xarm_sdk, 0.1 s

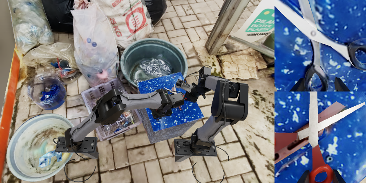R 296 -297 15, 17 29 -94, 88 -48 1, 34. L 182 -137 14, 13 -4 -99, 21 -98 6, 46. Camera -167 -28 908, 48 3 -88, 3 -100 -2
right.set_servo_cartesian([296.5, -297.3, 14.5, 179.6, -19.8, 61.6])
right.set_gripper_position(316)
left.set_servo_cartesian([181.9, -137.2, 13.7, 176.3, -6.6, 12.6])
left.set_gripper_position(426)

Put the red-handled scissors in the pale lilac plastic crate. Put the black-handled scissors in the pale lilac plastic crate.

right.set_servo_cartesian([296.8, -297.3, 14.6, 179.4, -19.8, 61.7])
right.set_gripper_position(0)
left.set_servo_cartesian([180.5, -132.8, 12.9, 177.4, -6.5, 12.5])
left.set_gripper_position(17)
